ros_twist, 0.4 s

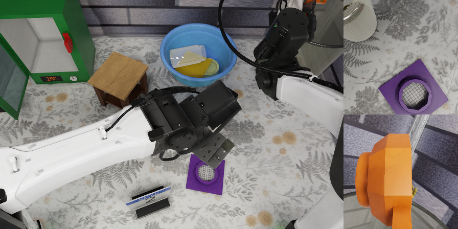R 515 -340 332, 75 -65 12, -64 -67 37, 15. L 228 -93 182, 28 -37 -88, -71 -70 7, 88. Camera -3 -2 709, 49 -2 -87, 0 -100 2

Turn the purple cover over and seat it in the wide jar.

right_twist: {linear: {x: 0.000, y: -0.001, z: 0.000}, angular: {x: 0.62, y: -0.53, z: 0.10}}
right_gripper: {position: 0.000}
left_twist: {linear: {x: -0.080, y: -0.020, z: -0.082}, angular: {x: 0.16, y: 0.13, z: 0.22}}
left_gripper: {position: 0.088}
